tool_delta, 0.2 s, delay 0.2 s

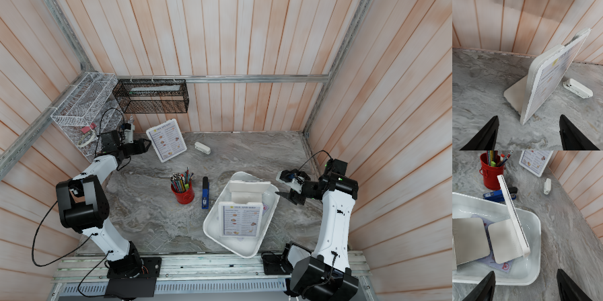R 202 629 347, -65 58 49, 39 -29 87, 66. L -416 704 625, 28 52 81, 94 -31 -13, 65. Camera 883, -1 77 63, 100 1 0

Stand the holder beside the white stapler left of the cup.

R500500500500500500501 L513502492501505504501
